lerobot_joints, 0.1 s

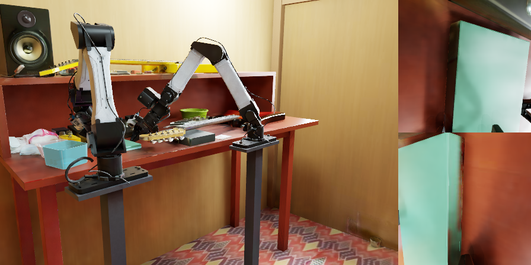R joints 33 121 66 2 -28 44, 363 20 12, 20 69 -70, 5 -72 -69, 0. L joints -14 104 50 -5 26 -35, 366 143 29, 35 -54 -77, 11 -79 60, 42. Camera -748 692 312, 71 -67 -21, -68 -73 0
{"right_j1.pos": 33.1, "right_j2.pos": 120.6, "right_j3.pos": 66.3, "right_j4.pos": 2.1, "right_j5.pos": -27.8, "right_j6.pos": 44.4, "right_grip.pos": 0, "left_j1.pos": -14.1, "left_j2.pos": 103.9, "left_j3.pos": 50.3, "left_j4.pos": -5.1, "left_j5.pos": 26.1, "left_j6.pos": -34.9, "left_grip.pos": 44}

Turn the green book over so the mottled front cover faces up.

{"right_j1.pos": 33.1, "right_j2.pos": 120.6, "right_j3.pos": 66.3, "right_j4.pos": 2.1, "right_j5.pos": -27.8, "right_j6.pos": 44.4, "right_grip.pos": 0, "left_j1.pos": -15.0, "left_j2.pos": 104.8, "left_j3.pos": 49.0, "left_j4.pos": -2.7, "left_j5.pos": 26.7, "left_j6.pos": -35.8, "left_grip.pos": 44}
